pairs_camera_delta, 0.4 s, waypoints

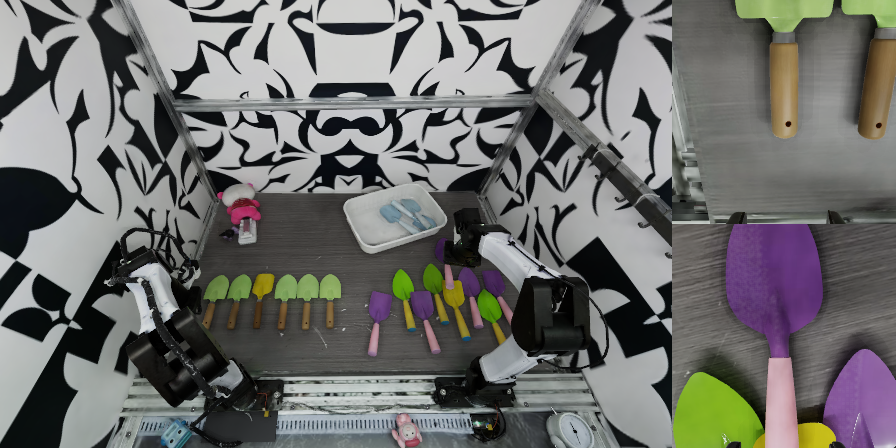R 383 117 914, 13 36 92, 97 12 -19, 41. L -398 239 780, 0 60 80, 100 -1 0, 38. Camera 884, 0 -63 -78

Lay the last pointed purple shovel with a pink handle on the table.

R: position x=-4 y=-6 z=-36 rotation rx=-2.6 ry=-0.1 rz=-0.4 grip=+1 | L: position x=+0 y=+0 z=+0 grip=-1
